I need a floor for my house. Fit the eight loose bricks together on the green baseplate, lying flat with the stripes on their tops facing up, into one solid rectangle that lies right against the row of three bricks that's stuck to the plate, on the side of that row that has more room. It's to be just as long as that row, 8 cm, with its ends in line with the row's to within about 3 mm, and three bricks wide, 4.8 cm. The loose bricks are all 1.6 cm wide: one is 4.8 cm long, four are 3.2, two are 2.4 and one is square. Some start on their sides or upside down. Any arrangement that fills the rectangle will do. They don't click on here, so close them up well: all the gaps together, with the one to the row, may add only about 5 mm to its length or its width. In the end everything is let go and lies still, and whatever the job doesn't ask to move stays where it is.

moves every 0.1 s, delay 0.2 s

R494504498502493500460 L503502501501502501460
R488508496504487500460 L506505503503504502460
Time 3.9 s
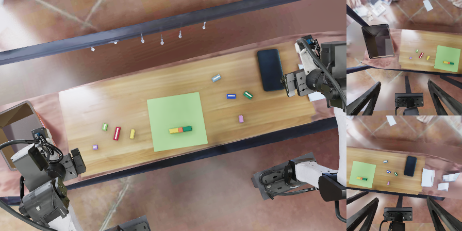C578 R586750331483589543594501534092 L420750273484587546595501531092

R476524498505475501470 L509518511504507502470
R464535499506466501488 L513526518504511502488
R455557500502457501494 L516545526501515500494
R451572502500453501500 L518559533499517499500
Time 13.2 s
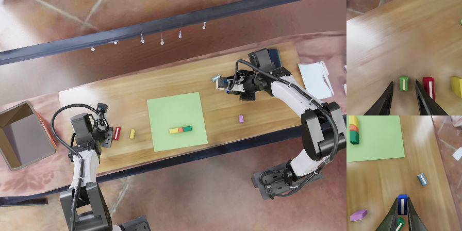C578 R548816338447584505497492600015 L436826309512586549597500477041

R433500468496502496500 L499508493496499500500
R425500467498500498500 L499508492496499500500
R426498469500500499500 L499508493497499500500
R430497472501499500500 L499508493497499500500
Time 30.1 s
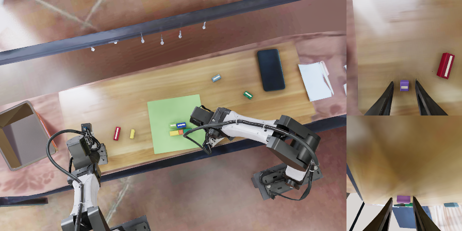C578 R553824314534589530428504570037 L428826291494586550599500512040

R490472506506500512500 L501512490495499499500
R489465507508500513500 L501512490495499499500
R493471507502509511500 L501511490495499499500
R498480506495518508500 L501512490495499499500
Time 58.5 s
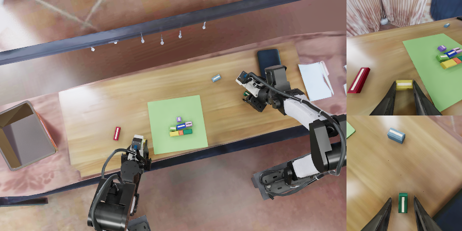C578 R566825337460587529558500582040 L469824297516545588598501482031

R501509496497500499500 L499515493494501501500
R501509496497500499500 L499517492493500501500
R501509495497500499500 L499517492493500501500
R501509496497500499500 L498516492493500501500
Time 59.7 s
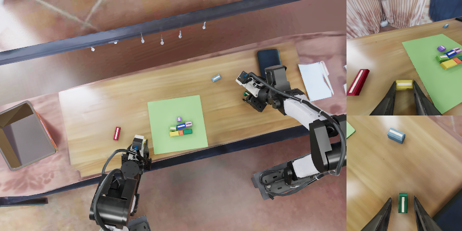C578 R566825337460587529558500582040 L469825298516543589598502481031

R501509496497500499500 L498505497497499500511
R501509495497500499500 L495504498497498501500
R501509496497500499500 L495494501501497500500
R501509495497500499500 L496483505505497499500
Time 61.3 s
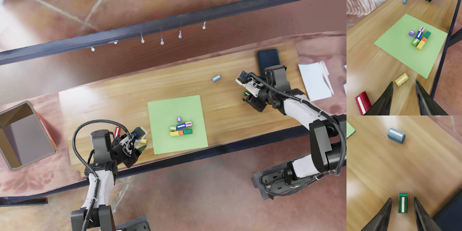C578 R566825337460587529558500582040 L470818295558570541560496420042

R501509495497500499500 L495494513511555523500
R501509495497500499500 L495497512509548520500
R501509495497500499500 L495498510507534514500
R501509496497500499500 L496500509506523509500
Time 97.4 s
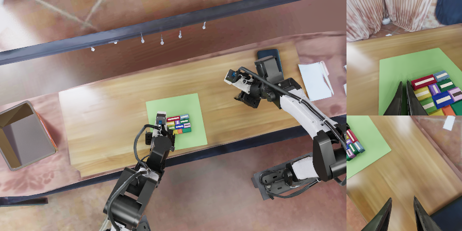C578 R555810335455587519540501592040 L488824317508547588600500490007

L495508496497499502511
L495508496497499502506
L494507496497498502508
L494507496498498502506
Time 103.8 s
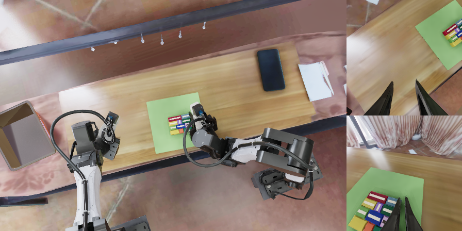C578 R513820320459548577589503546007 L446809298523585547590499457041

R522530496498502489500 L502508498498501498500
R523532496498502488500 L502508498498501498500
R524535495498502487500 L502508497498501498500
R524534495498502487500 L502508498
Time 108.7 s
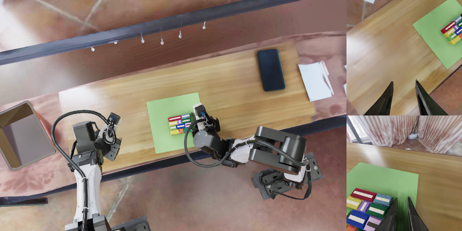C578 R517824321464548580591498542019 L447811298526585545589497455041

R514515494498499494507
R514515495498500494508
R515515495499500493505
R515515495499500494500
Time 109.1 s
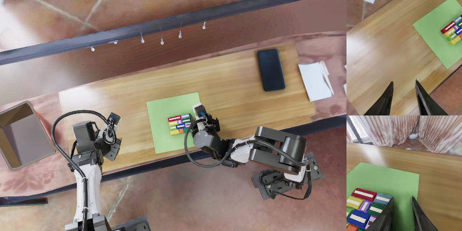C578 R516824321463548579590499543034 L447811298526585545589497455041

R515514495499500494500
R515515495498500494485
R515514496499500494485
R511503497500500497492
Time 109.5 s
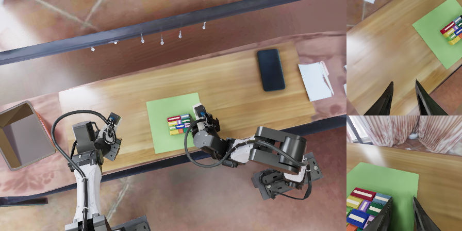C578 R516824321463548579590499543033 L447811298526585545589497455041

R508492499502501501500
R505477501503501505500
R503466502505501508500
R506467503504504504500
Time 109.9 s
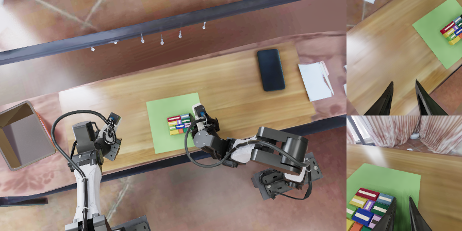C578 R515822321460547579590502544022 L447811298526585545589497455041

R510474504502506497500
R508488492490505493500
R500492480480503496500
R495492468472503497500
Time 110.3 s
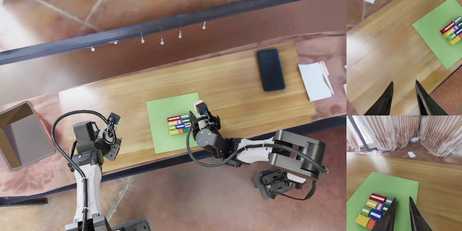C578 R516814321461548578590501544022 L447811298526585545589497455041

R491494461467503497500
R491499468473503495540
R493505476480503493540
R502515485488503492540
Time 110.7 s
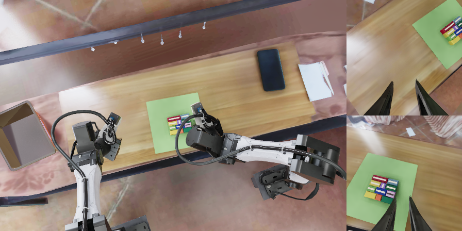C578 R518812310473575560590498543032 L447811298526585545589497455041

R511524490493502492531
R510521495498500494519
R507516498500499495505
R508516499501499494500
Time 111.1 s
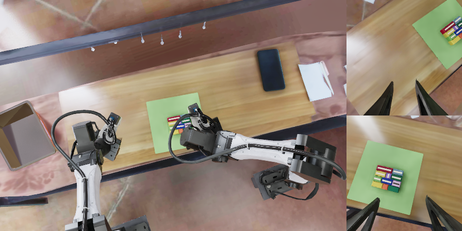C578 R517813305478584549590499543089 L447811298526585545589497455041

R508515499501499494500
R509515500501499494500
R509515500501499494500
R509515500501500494500
R509515500502500495500
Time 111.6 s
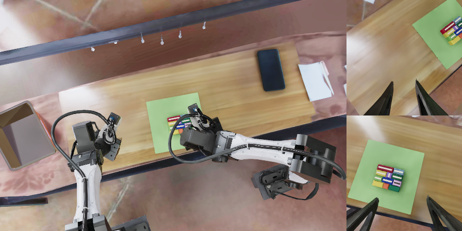C578 R517813305477585548590500544091 L447811298526585545589497455041

R509515500502500495500
R509515500501500494500
R511516500501500494500
R511516500501500494500
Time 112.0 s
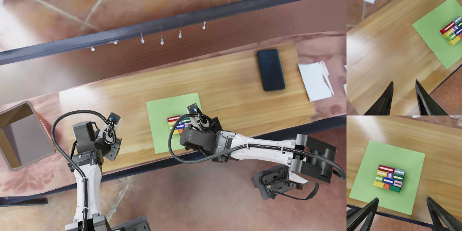C578 R517812305476584548590500544091 L447811298526585545589497455041

R511516499501500494500
R511516500501500494500
R511516500501500494500
R511516500501500494500
R511516500501500494500
R511516500501500494500
R510514500502500494500
R507509501502500496500
R504503502502500498500
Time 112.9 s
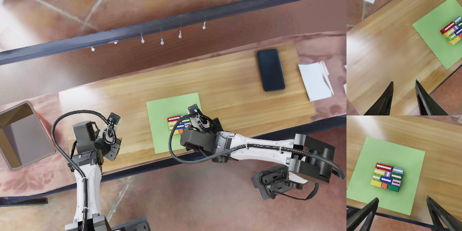C578 R518815304478585547590498544091 L447811298526585545589497455041

R502500502
R503500502
R503500502
R503501502
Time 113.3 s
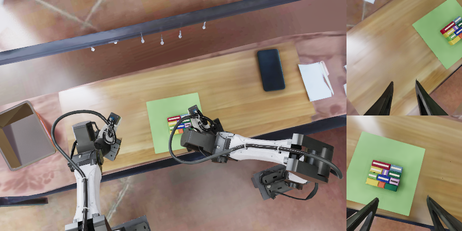C578 R519816304480586547590497544091 L447811298526585545589497455041

R503501502
R503501502
R502500502
R502500502
R502500502
R502500502
R502500502
R502500501
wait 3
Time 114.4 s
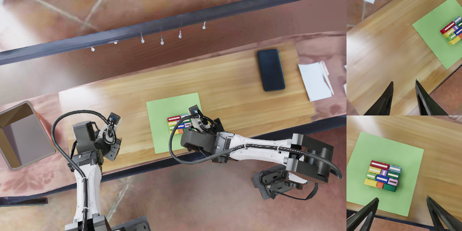C578 R519816305480585548590496544091 L447811298526585545589497455041

hold
hold
hold
hold
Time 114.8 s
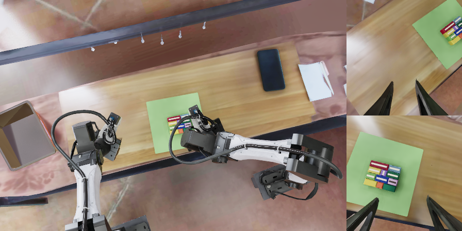C578 R519816305481585549590495544091 L447811298526585545589497455041

done
